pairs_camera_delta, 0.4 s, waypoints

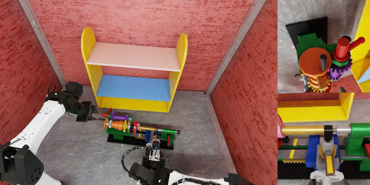R 75 280 734, 10 -44 89, 99 10 -6, 34. L -229 126 772, 43 41 80, 12 -91 40, 31. Camera 882, 3 -66 -75

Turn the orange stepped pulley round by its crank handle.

R: position x=+0 y=+0 z=+0 grip=+1 | L: position x=-1 y=+6 z=+15 rotation rx=-2.4 ry=-1.7 rz=+0.7 grip=+1
